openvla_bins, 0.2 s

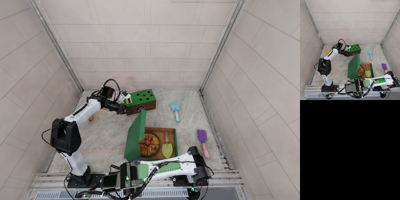R -66 370 616, 1 46 89, -4 89 -45, 92. L -125 74 831, 88 31 35, -32 -17 93, 0. Camera 893, 1 -64 -77

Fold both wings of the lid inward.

128 128 128 128 128 128 255 126 118 147 161 148 163 0
